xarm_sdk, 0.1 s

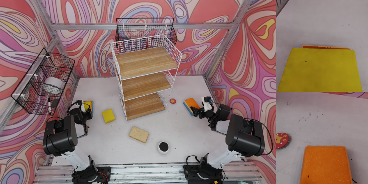R 384 -363 74, 87 32 -37, 34 -94 -1, 90. L 387 412 47, 88 16 -44, 18 -98 1, 58. Camera -107 51 857, 62 -1 -78, -2 -100 0
right.set_servo_cartesian([383.8, -363.3, 74.4, -178.5, -68.2, 18.3])
right.set_gripper_position(842)
left.set_servo_cartesian([387.2, 411.9, 47.3, 178.5, -63.7, 11.7])
left.set_gripper_position(540)

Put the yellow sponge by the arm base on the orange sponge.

right.set_servo_cartesian([383.8, -363.5, 74.3, -178.5, -68.2, 18.4])
right.set_gripper_position(848)
left.set_servo_cartesian([400.2, 410.8, 58.6, 179.5, -67.9, 8.2])
left.set_gripper_position(440)
